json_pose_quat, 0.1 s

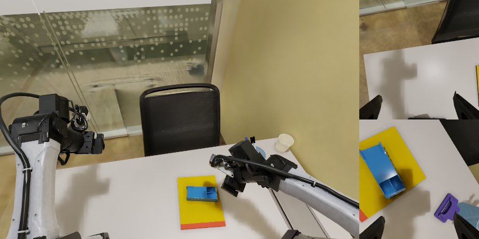R 239 -135 153, 41 26 -88, 85 -47 26, 87. L 266 356 308, 47 1 -88, 2 -100 0, 92. Camera -109 52 817, 70 -1 -71, -1 -100 0
{"right": {"position": [0.239, -0.135, 0.153], "rotation": [0.000, -0.820, -0.516, -0.248], "gripper": 0.087}, "left": {"position": [0.266, 0.356, 0.308], "rotation": [0.003, -0.971, -0.009, -0.241], "gripper": 0.092}}

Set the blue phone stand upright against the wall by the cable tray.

{"right": {"position": [0.233, -0.106, 0.135], "rotation": [-0.011, -0.779, -0.575, -0.249]}}
